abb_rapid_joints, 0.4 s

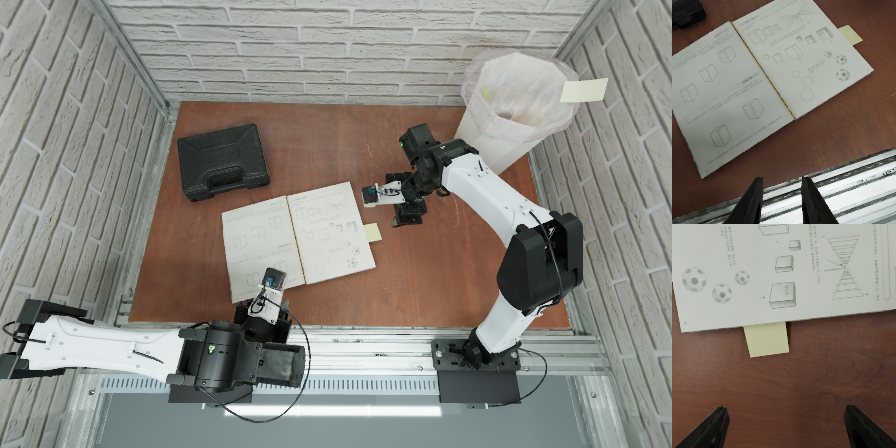R joints 23 108 87 -61 -17 -76, 335 -113 108, -1 32 -95, 99 16 4, 78. L joints -95 54 48 -74 -39 -73, 90 145 172, 61 -20 -77, -32 -95 -1, 29. Camera -12 37 844, 38 -1 -92, 0 -100 2
T_ROB_R: MoveAbsJ [22.9,108.3,86.7,-61.2,-17.3,-76.1], vmax, fine, tool0;
T_ROB_R: g_MoveTo 77.8;
T_ROB_L: MoveAbsJ [-95.1,54.2,47.7,-73.6,-38.9,-73.1], vmax, fine, tool0;
T_ROB_L: g_MoveTo 29.0;

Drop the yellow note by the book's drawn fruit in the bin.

T_ROB_R: MoveAbsJ [24.8,110.5,84.8,-60.7,-17.4,-79.2], vmax, fine, tool0;
T_ROB_R: g_MoveTo 78.1;
T_ROB_L: g_MoveTo 29.4;
